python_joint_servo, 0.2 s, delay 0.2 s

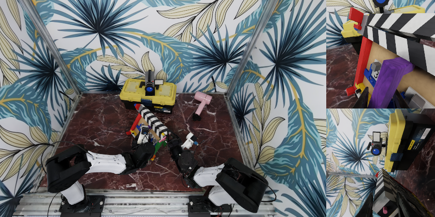R joints 48 79 10 73 28 83, 285 -106 196, 94 35 4, 7 -6 -100, 32. L joints -61 100 44 26 -60 -15, 313 33 137, 96 3 -26, -2 -98 -19, 34. Camera -109 -63 898, 62 -1 -79, 0 -100 2
right.servo_j([0.842, 1.375, 0.180, 1.269, 0.492, 1.447])
right.gripper.move(0.032)
left.servo_j([-1.071, 1.738, 0.763, 0.452, -1.051, -0.266])
left.gripper.move(0.034)

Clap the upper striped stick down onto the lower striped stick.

right.servo_j([0.842, 1.367, 0.180, 1.250, 0.491, 1.438])
right.gripper.move(0.000)
left.servo_j([-1.004, 1.604, 0.703, 0.421, -0.770, -0.169])
left.gripper.move(0.029)
